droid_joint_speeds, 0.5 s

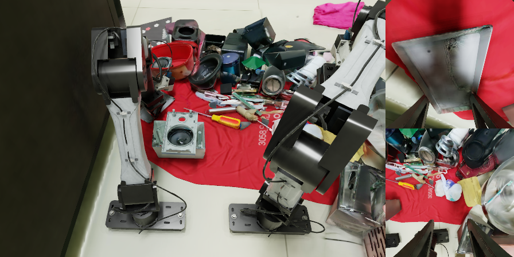R joints -38 75 80 -79 -10 -31, 221 -288 232, 33 -3 -94, -9 -100 0, 60. L joints 7 118 79 -52 0 50, 365 198 8, -2 0 -100, -68 -73 1, 70. Camera -241 16 705, 60 3 -80, 3 -100 -2

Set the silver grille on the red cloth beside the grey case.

[0.00, 0.00, 0.00, 0.00, 0.00, 0.00, 0.00, 0.00, -0.07, 0.04, -0.09, -0.01, 0.00, 0.44]
